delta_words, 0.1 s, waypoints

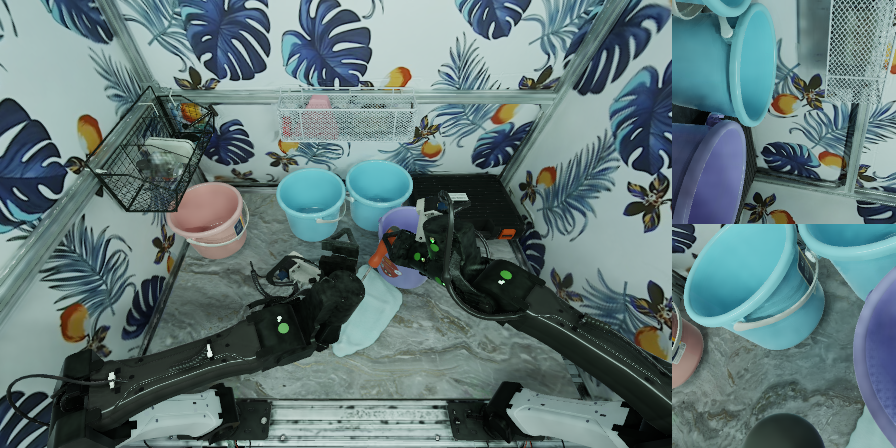R 130 513 370, -41 50 76, 84 52 12, 32. L 21 493 324, 21 24 95, 2 -97 24, 94. Camera 807, 0 78 63, 100 0 0

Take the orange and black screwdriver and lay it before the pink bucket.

R left 15 up 3 away 12 tipnear 1 cw 14 tipleft 20 close 32 L right 0 tipaway 0
